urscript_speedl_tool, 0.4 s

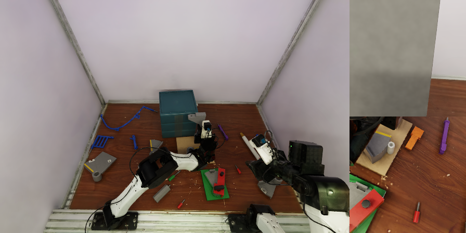R 305 577 275, -24 72 65, 86 -16 49, 60. L 146 715 534, -8 -2 100, 100 -1 8, 23. Camera 874, 0 77 64, 100 0 0

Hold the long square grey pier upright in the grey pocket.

speedl(in_tool([0.000, 0.000, 0.000, 0.00, 0.00, 0.00]), a=5) # right
rq_move(103) # right
speedl(in_tool([0.000, -0.002, 0.000, 0.00, 0.00, 0.00]), a=5) # left
rq_move(255) # left
